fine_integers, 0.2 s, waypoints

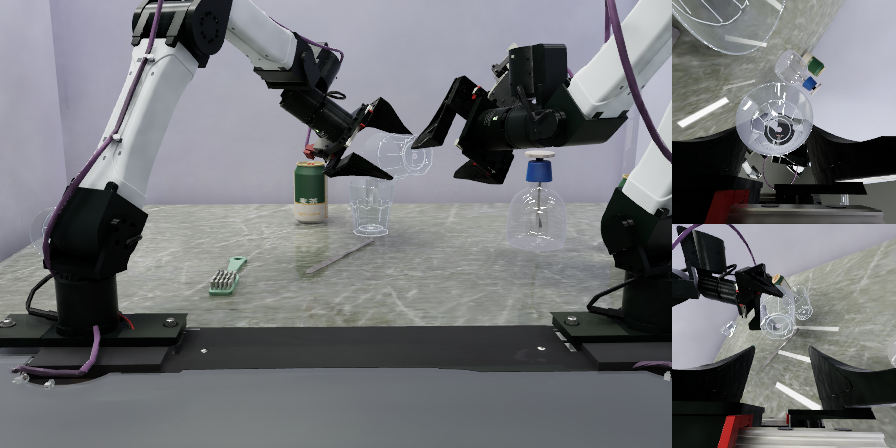R 315 -122 165, 86 49 -15, 34 -77 -55, 86. L 397 -60 152, 9 -80 -59, 48 -49 73, 77. Camera -705 46 303, 97 -1 -23, -1 -100 0
31543,-12195,16522,-19704,713,-14489,8640,39670,-6028,15208,21282,5986,-1848,7718

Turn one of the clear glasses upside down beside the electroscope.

31361,-11995,16826,-19446,614,-14497,8640,39357,-6409,16151,21007,5880,-2067,6164
